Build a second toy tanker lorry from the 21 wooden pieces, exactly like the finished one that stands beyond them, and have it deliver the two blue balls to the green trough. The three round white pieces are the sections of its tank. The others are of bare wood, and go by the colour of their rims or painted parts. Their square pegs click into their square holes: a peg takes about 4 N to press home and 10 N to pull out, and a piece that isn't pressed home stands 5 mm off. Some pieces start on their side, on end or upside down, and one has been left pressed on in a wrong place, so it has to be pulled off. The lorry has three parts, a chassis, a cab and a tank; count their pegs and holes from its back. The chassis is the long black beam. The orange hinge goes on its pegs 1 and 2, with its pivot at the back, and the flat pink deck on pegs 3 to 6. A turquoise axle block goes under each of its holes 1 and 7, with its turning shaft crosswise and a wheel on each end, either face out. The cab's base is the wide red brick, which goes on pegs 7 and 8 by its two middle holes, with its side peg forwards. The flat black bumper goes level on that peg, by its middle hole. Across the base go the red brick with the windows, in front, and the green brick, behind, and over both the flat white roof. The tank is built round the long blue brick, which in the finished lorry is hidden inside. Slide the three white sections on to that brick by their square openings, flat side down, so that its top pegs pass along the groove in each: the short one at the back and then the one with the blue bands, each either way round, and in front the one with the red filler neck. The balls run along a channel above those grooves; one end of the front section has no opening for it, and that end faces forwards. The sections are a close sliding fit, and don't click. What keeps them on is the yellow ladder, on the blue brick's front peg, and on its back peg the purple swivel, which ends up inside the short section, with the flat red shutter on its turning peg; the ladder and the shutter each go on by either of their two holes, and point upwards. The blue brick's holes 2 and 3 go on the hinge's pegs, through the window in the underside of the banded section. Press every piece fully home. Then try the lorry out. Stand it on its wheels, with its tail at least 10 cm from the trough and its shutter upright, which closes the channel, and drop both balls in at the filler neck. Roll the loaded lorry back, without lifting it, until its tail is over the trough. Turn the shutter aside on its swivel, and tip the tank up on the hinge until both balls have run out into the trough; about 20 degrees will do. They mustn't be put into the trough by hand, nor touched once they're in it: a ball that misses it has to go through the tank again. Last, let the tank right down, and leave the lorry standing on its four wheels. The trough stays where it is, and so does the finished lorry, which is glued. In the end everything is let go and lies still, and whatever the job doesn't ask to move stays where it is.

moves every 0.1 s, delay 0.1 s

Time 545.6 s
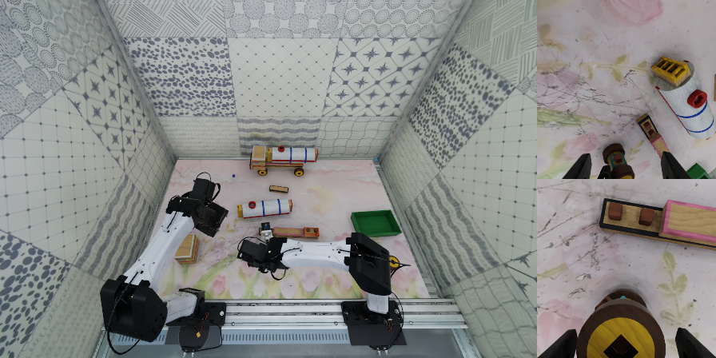C550 R503708328497588547599498511076 L461684346521593530547463581054

R497493505503501501500
R498495503
R499497502
hold
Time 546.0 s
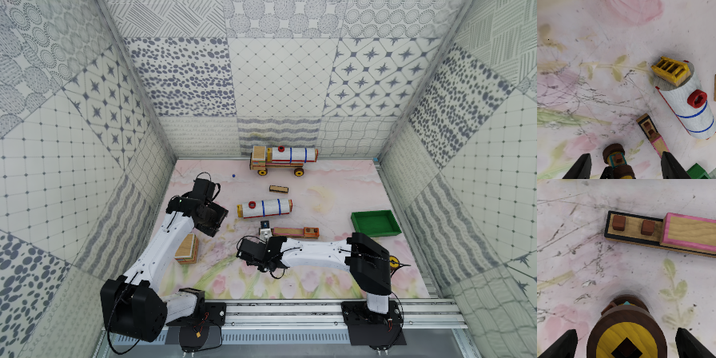C550 R502706330496587550599499510076 L461684346521593530547463581054

hold
hold
hold
hold
R500493497500499502500 L508502497498501499515
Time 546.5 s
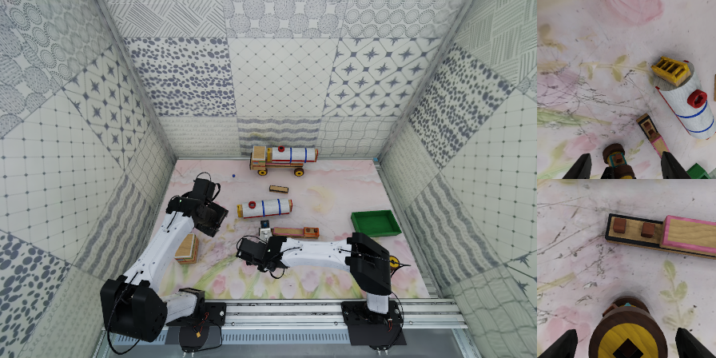C550 R501706330496586550600499510076 L461684346521593530547463581054

R500484495501498504500 L516504493496502499515
R502473493501499506500 L528506488492504497508
R504463491501500508500 L536507485489504496500
R505464491500501507500 L532505487490503496500
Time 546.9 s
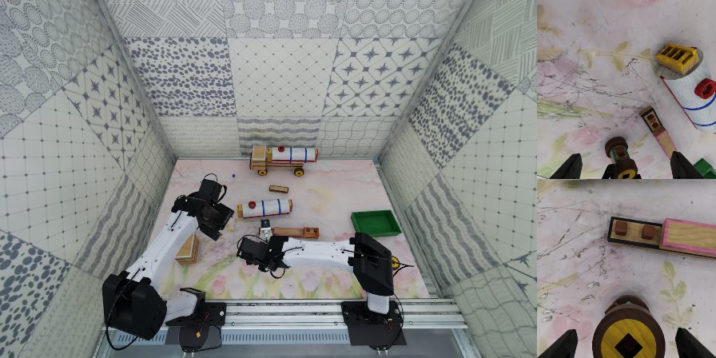C550 R502701329493586551599503510076 L468687343523595523550468580069

R516468498499505506500 L533503487489502495500
R526472505497508504500 L534501485487503494500
R530475508496509504500 L534501486487503494500
R537479514496510504500 L533502485486504494500
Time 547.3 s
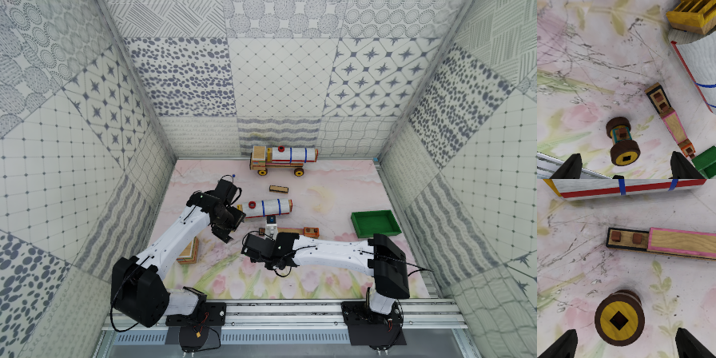C550 R506693330492585551600506505076 L478688340527595512553474581069

R540486515495510504500 L532503483485504494500
R542493514494509504500 L532502483485504494500
R542497513493508504500 L532504482484504494500
R540498513493507504500 L531505482484504494500
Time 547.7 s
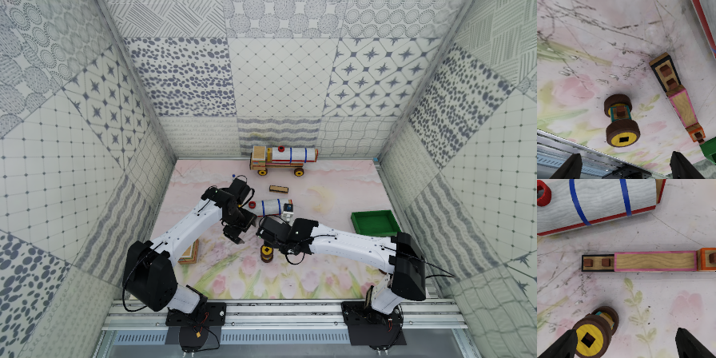C550 R518687338495586551599510492076 L488689337533595498556482581069

R538499513494506504500 L530506482484505494500
R537499514494505504500 L528509482484505494500
R537500514495504504500 L526512483484505494500
R535499514495503504500 L524514483484505495500
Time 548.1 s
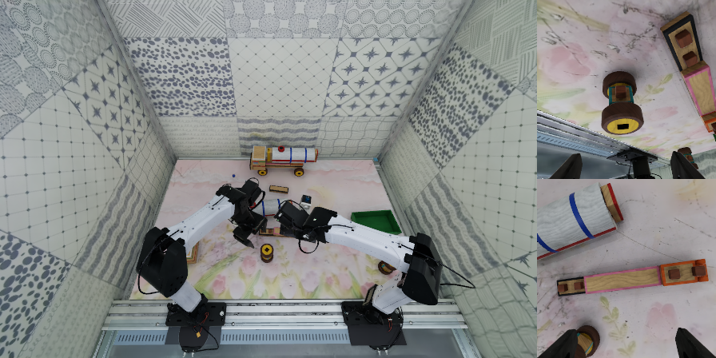C550 R531686345499588548597513479076 L497692333537591483559491580069

R522500506496500503500 L517509487488503496500
R516499505496498503500 L512507490492502496500
R515500503496497503500 L508505493495502496500
R517500504497498503500 L507507494496502497500
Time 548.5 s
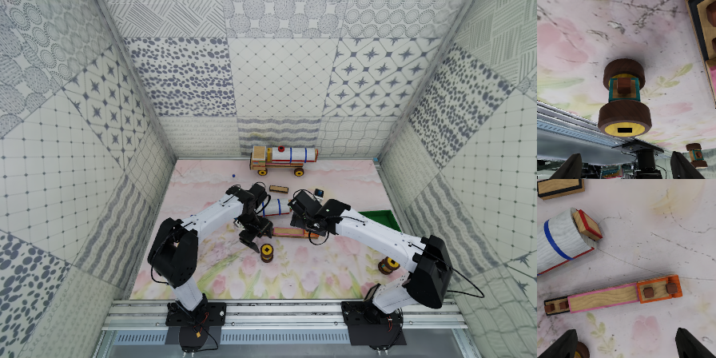C550 R540685351500589546595514473076 L502696330539588472562497579069

R518499504497499503500 L506510493495502498500
R513499501498498503500 L504510492495502499500
R506500499498496503500 L502508492496502499500
R505500498498496503500 L501506492496501499500
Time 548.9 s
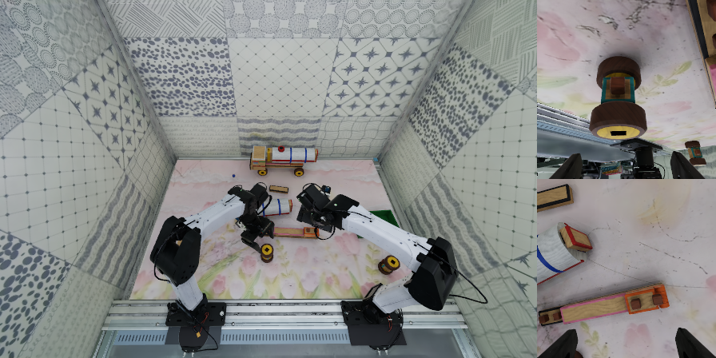C550 R546684354501589545594515469076 L503698330540587471562498579069

R505500498498496503500 L501505492497501500500
R506500498498497503500 L500505492497501500500
R506499498498497503500 L500505492497501500500
R506499498498497502500 L499504493497501500500
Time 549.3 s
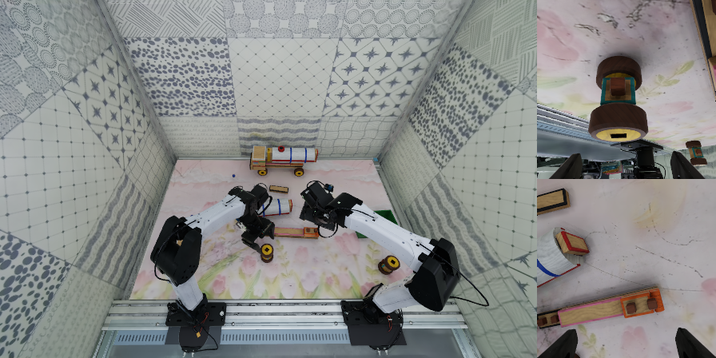C550 R548684355500590544594515469076 L503699329540586470562499578069

R505499498498497502500 L500501496
R502499497499497502500 L500500498
R499499496499496503500
R498499495499496503500
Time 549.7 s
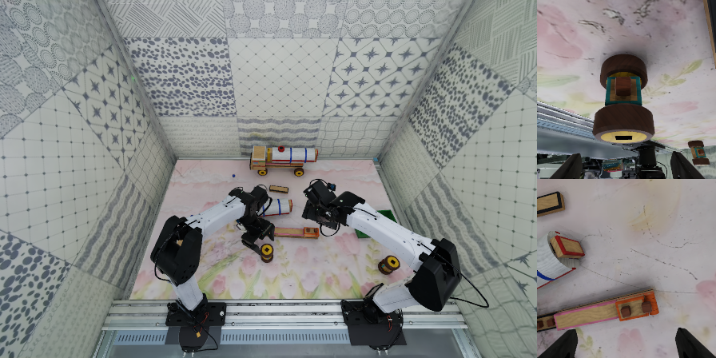C550 R550684356501590544594514468076 L504699329541586469562499578069

R498499495499496503500
R498499496499497503500
R499500496500498502500
R499501497
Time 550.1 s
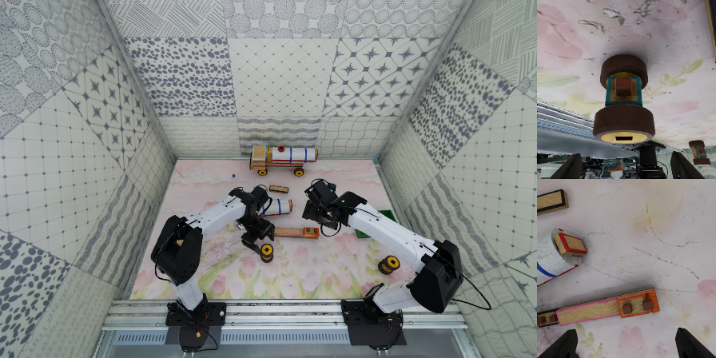C550 R550683355499590543594516470076 L504699329541586468563499578069

R499502499
R498500501
R498500502
R499500501
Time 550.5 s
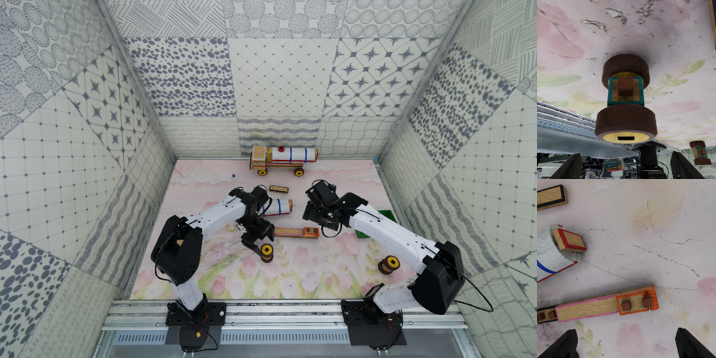C550 R550684355498590543594516471076 L503699328540586468563500578069

hold
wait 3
L502506499
L503511499
L503514498
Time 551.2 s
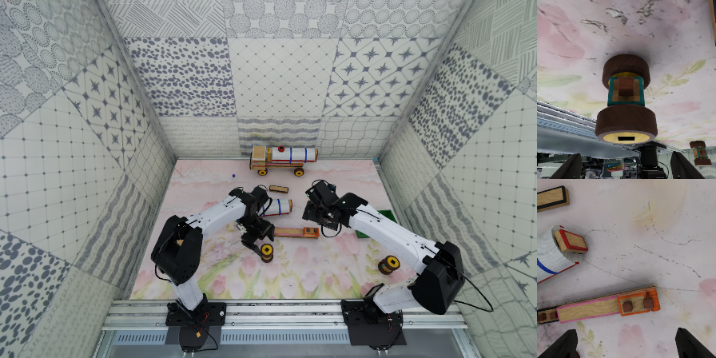C550 R550684355498590543594517471076 L504700328540586468563500578069

L503513500
L504510501
L505509502
L504510501
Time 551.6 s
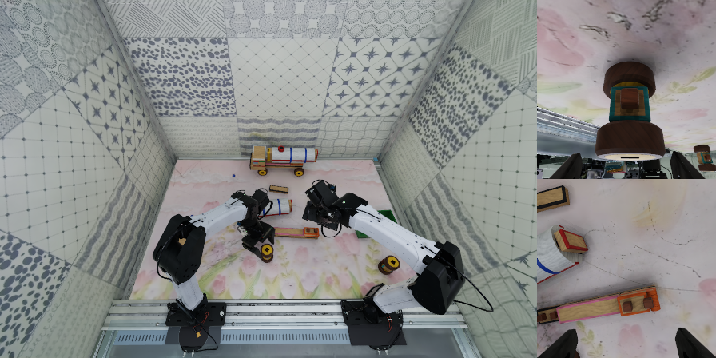C550 R550684355498590543594517471076 L504703327540586467563501577069

L504511500
L503510501
L503506502
L503504502
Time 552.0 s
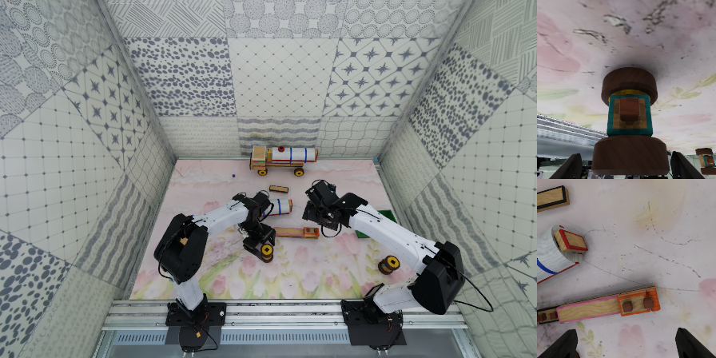C550 R550684355498590543594517471076 L505706327540586467564500577069

L502502502
L501502501
L501502501
L501502501
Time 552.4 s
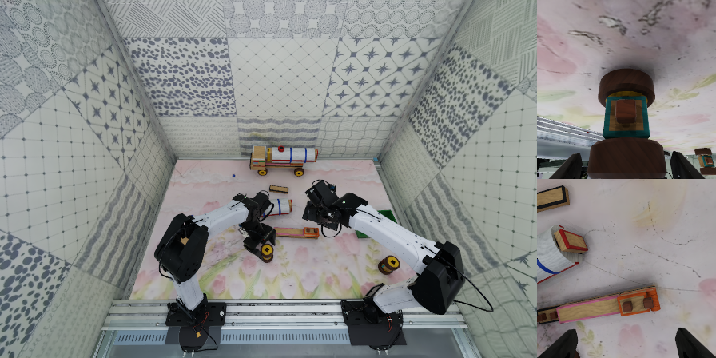C550 R550684355498590543594517471076 L505706327540586467564500577069

hold
hold
hold
hold
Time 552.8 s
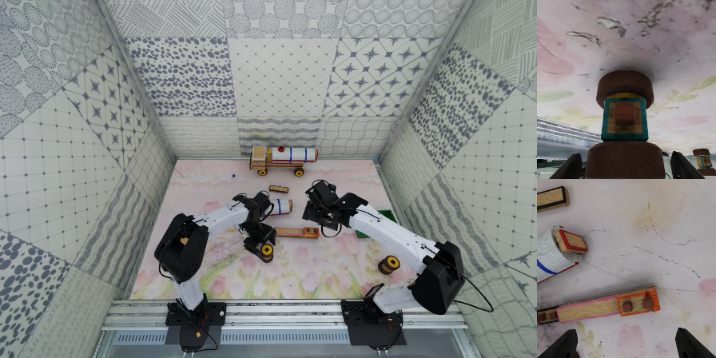C550 R550684355498590543594517471076 L505706327540586468563500578069

hold
L500500499500500500460
L500500499500500500460
L500500500500500500460
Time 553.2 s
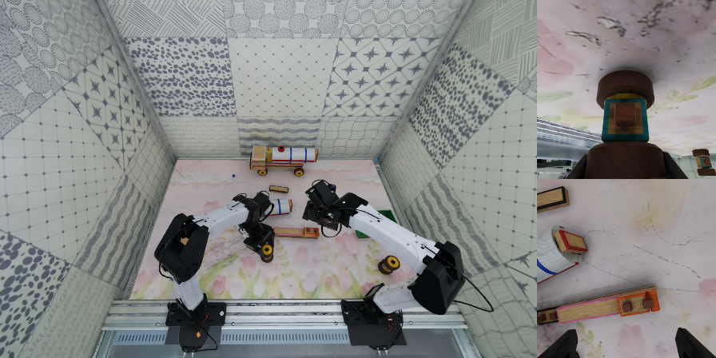C550 R550684355498590543594517471076 L505706327540586468563500578051

L500500500500500500460
L499500500500500500460
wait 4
L500490500503500498490
L500481501506500496490
L493476499507500496490
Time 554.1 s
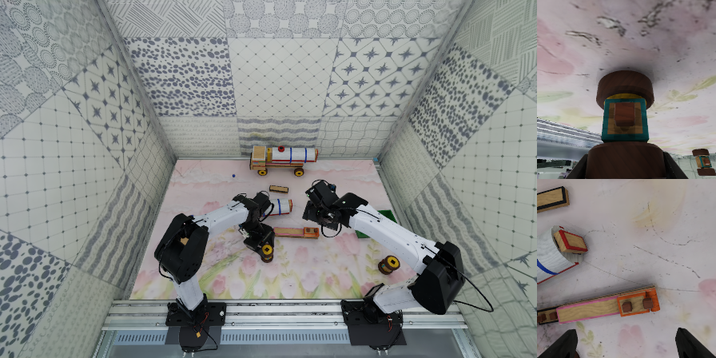C550 R550684355498590543594516471076 L505706327541586468563499578051

L486472499508500497490
L484479499512503502490
L485488499516506507490
L487495500520508511490
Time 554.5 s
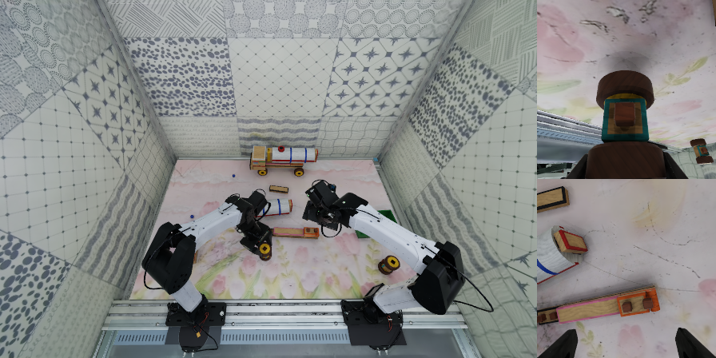C550 R550684355498590543594516471076 L502700326542587475563492577051

L488497501522509513490
L488497505525508513490
L487497510527508513490
L487497512527507513490
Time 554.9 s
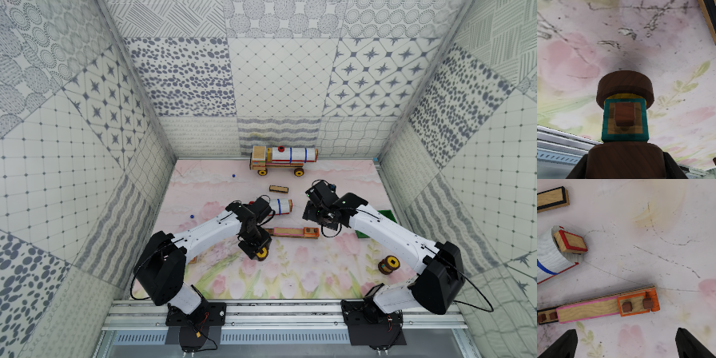C550 R550684355498590543594516471076 L499701323528595487572488569051

L488496513528507513490
L489496514528507512490
L489496514528507512490
L489495516529507512490
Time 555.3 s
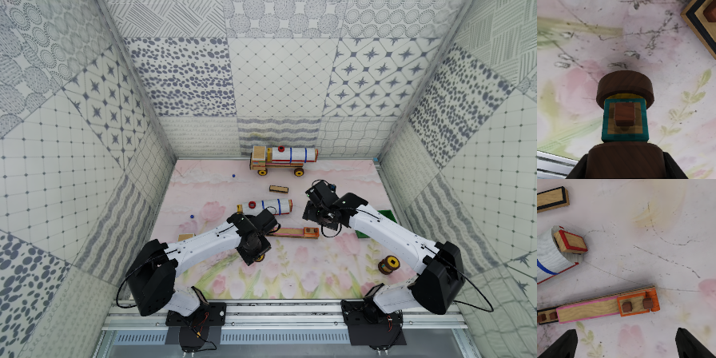C550 R550684355498590543594517471076 L496703322514599505580486558051

L490494516529507512490
L490493516530507511490
L490491517530507511490
L491491517530507511490
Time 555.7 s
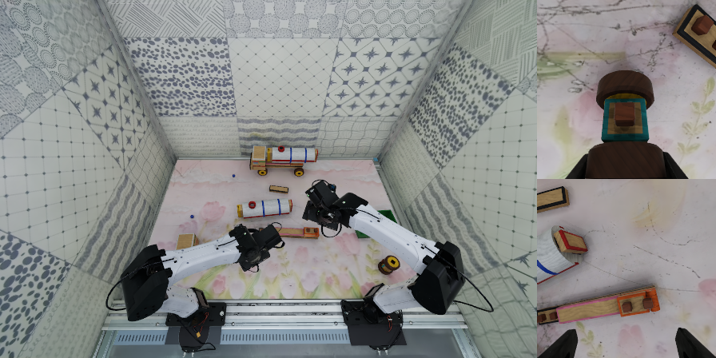C550 R550684355498590543594517471076 L492706321502597526588486546051

L492490518531507511490
L492490517531507511490
L492489517531507511490
L493487517531506510490
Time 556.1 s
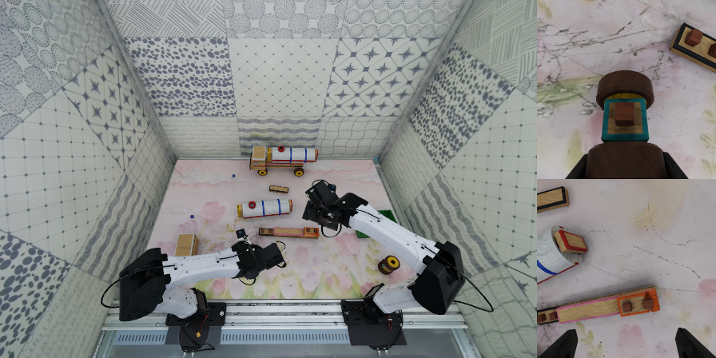C550 R550684355498590543594517471076 L488708321493587549594490532051

L494486517531506510490
L494486516531507510490
L494487515531507510490
L494489514531507511490
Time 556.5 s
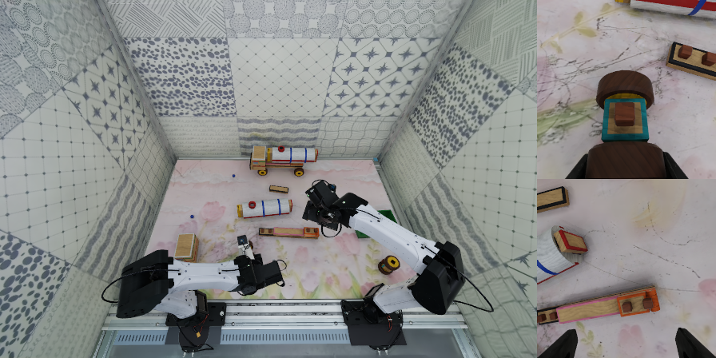C550 R550684355498590543594517471076 L485709322490575566597494522051

L494489513531506511490
L493494512524503507490
L493496511518501503490
L495498509513500499490
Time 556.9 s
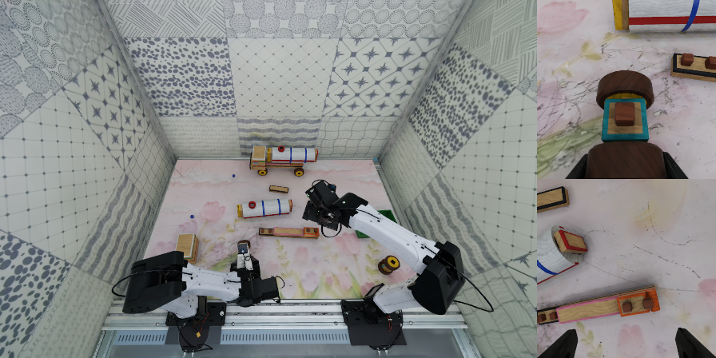C550 R550684355498590543594517471076 L481712323488559580599502514051

L497498508510500499490
L500495507509500499490
L503495507508500499490
L504496507508500499490
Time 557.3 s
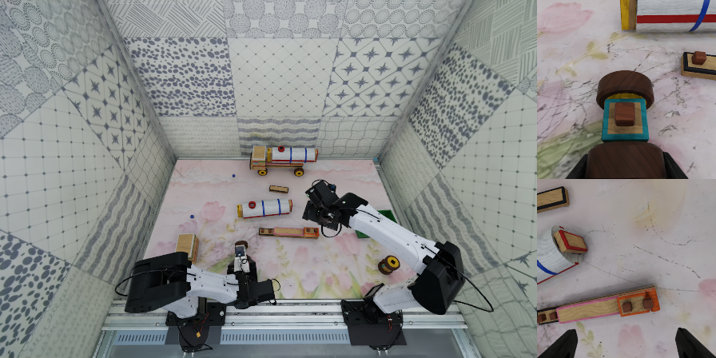C550 R550684355498590543594517471076 L479715323488556582599501514051

L504498506507500500490
L503498506507500500490
L504498506507501500490
L504497506507501500490
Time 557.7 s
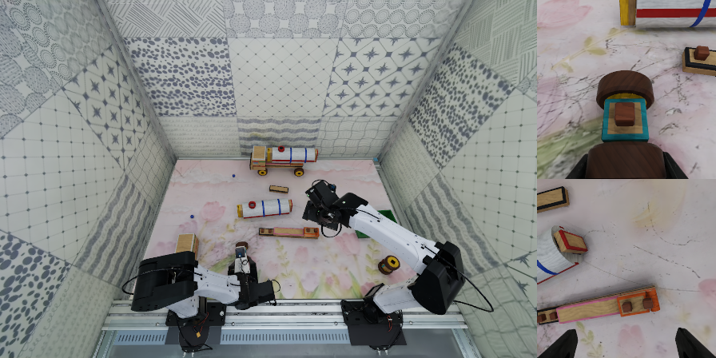C550 R550684355498590543594517471076 L479718323488555582599501514051

L504496505506501500490
L504495504504501500490
L503495503504501501490
L503495503503500501490
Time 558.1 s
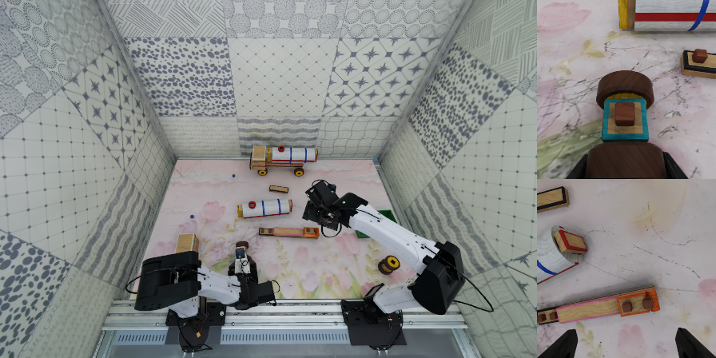C550 R550684355498590543594517471076 L479718324488553584599500514051

L503495503503500501490
L503494503503500500490
L503494503
L503494503
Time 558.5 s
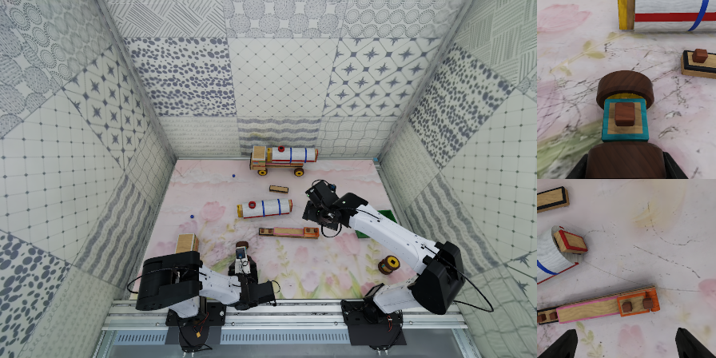C550 R550684355498590543594517471076 L479718324488553584599501513051

L503495503
L503495502
L501496502
L500498501
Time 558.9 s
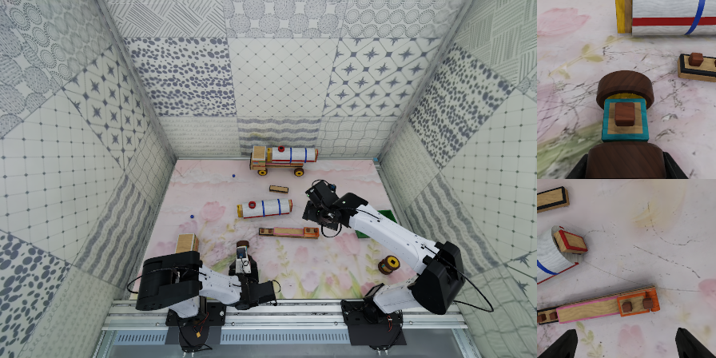C550 R550684355498590543594517471076 L480717325488551585599501513051

hold
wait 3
L500503500
L500506500
L500507500
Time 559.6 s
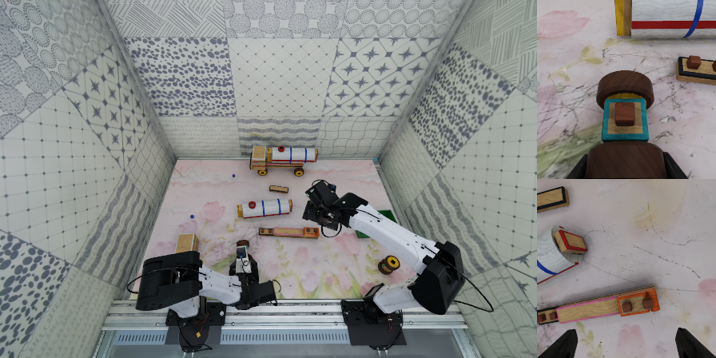C550 R550684355498590543594516471076 L480717325489551585599500513051

L498507499
L497506499
L497505499
L496505499
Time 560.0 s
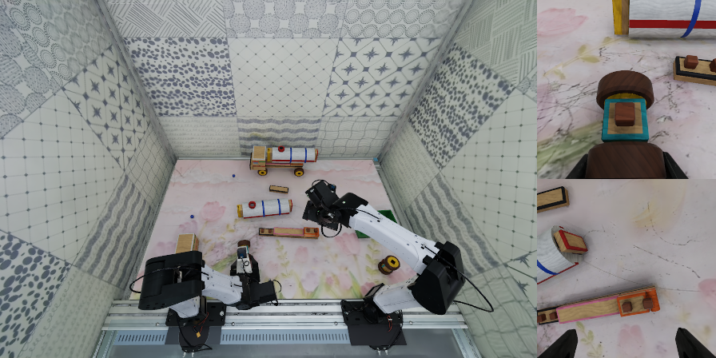C550 R550684355498590543594516470076 L481717325489551586599498513051

L495505499
L495504499
L496504499
L497503499
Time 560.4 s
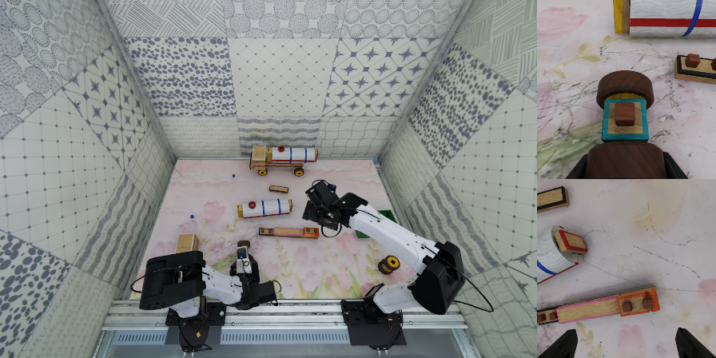C550 R550684355498590543594516470076 L481718325489551585599499513051

L498502499
hold
hold
L499501500499500500525
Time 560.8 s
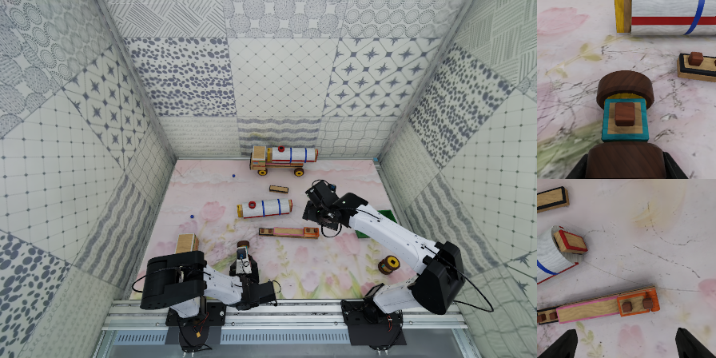C550 R550684355498590543594516470076 L480718325489551586599500513051

L499501500499500500525
L500501499499500500523
hold
hold
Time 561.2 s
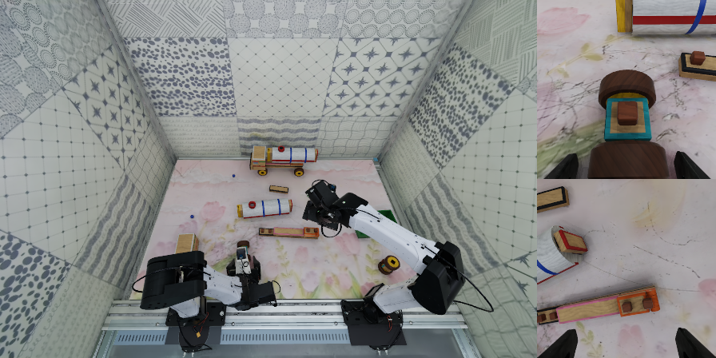C550 R550684355498590543594516470076 L480719325488551586599500513075

hold
hold
hold
hold
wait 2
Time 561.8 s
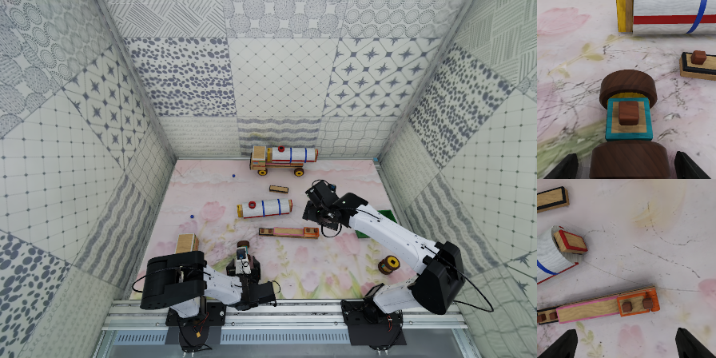C550 R550684355498590543594516470076 L480719325488551585599501513075

hold
hold
hold
hold
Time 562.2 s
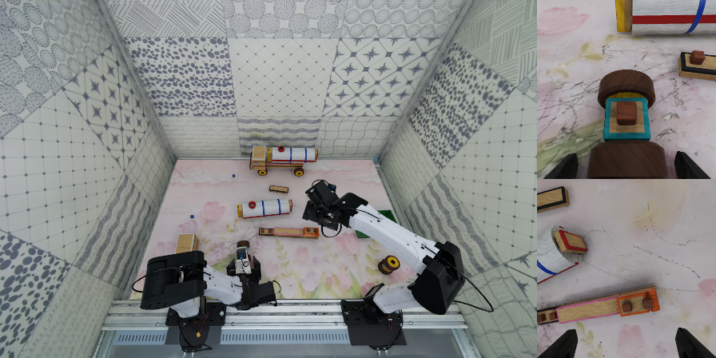C550 R550684355498590543594516470076 L480718325488551585599501513075

hold
R508501496498497499494 L500494497500501499500
R516503492496495498494 L501489494501502498500
R528504485492491497500 L502482490501502496500
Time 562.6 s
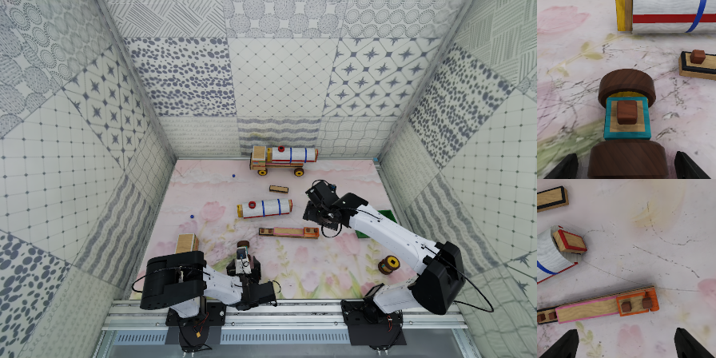C550 R552684354498590543594515471071 L480718324489551585599500513075

R535505480490487496500 L501478488501502495500
R530505480489485496500 L498480490501501497500
R529506477487482495500 L495483491501501499500
R530506475486479495500 L494486492501501500500
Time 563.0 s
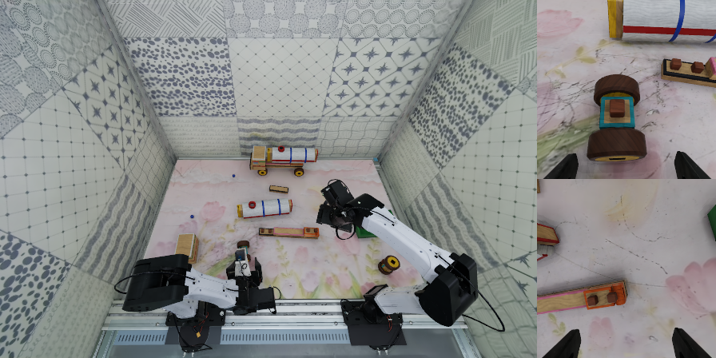C550 R563684350499594535597509477071 L482712321495551586599493510075

R525506478487482496500 L495489494
R527505476486480496500 L495492497
R528504475484478496500 L496495499
R522504479487482497500 L497496500
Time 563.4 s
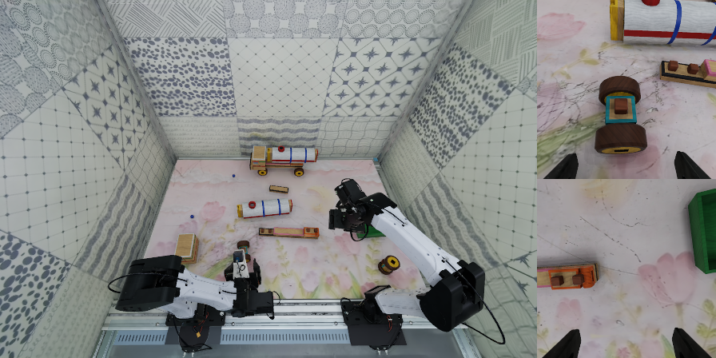C550 R572686346501597525599502488071 L481709319496552586599493509075

R523502478486480497500 L499497500
R525501477486477497500 L500497500
R532500475484476496500 L500497500
R535500474482475495500 L500497501
